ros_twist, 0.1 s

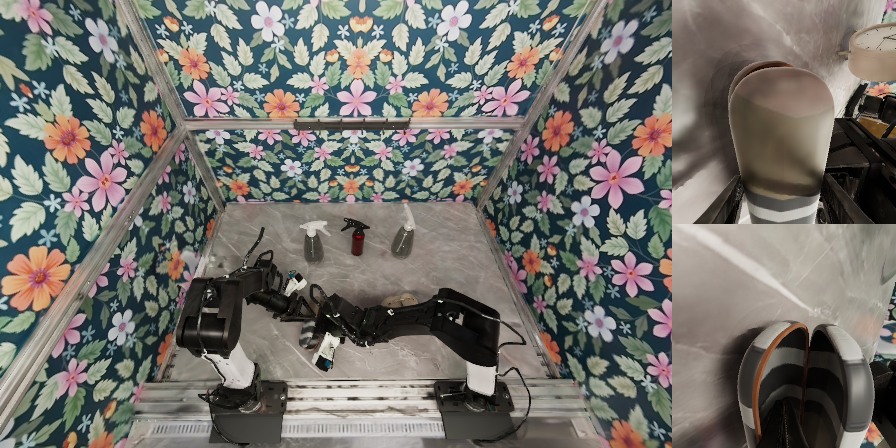R 175 135 35, 15 68 -71, 14 70 70, 0. L 209 162 56, -17 -76 -62, -12 -61 78, 55. Camera -113 69 903, 64 0 -77, -1 -100 0

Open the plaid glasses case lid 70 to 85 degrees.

right_twist: {linear: {x: -0.003, y: -0.007, z: 0.000}, angular: {x: 0.00, y: 0.00, z: 0.00}}
right_gripper: {position: 0.000}
left_twist: {linear: {x: 0.000, y: 0.000, z: 0.000}, angular: {x: 0.00, y: 0.00, z: 0.00}}
left_gripper: {position: 0.066}
